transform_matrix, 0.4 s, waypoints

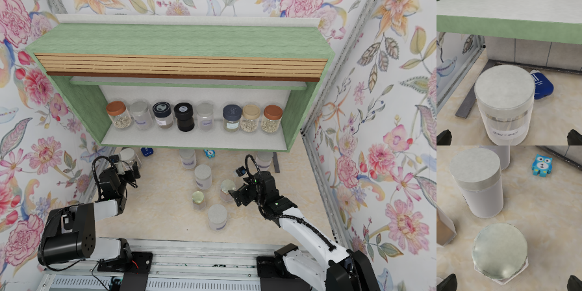R 274 -132 141, 60 54 -59, 67 -74 0, 87. L 372 390 129, 94 21 -28, 22 -98 -1, 94. Camera -116 -58 891, 63 2 -78, 3 -100 0
right matrix: 0.435 0.674 0.597 0.274 0.399 -0.738 0.544 -0.132 0.808 0.002 -0.590 0.141; gripper: 0.087
left matrix: 0.271 0.217 0.938 0.372 0.052 -0.976 0.211 0.390 0.961 -0.008 -0.276 0.129; gripper: 0.094

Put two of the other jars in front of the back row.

right matrix: 0.417 0.707 0.572 0.260 0.403 -0.707 0.580 -0.129 0.815 -0.011 -0.580 0.144
left matrix: 0.257 0.225 0.940 0.372 0.057 -0.974 0.218 0.393 0.965 -0.003 -0.264 0.126; gripper: 0.095
